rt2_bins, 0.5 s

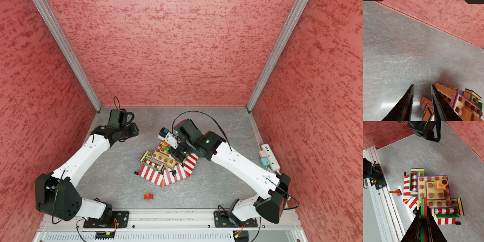R 229 1 253, 29 58 -77, 89 -45 -1, 7. L 382 203 194, 63 -16 -76, 14 -94 31, 32. Camera -122 -36 893, 63 -1 -77, -1 -100 1

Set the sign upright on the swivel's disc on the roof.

0 124 136 115 129 130 130 255 128 128 128 128 128 128 166
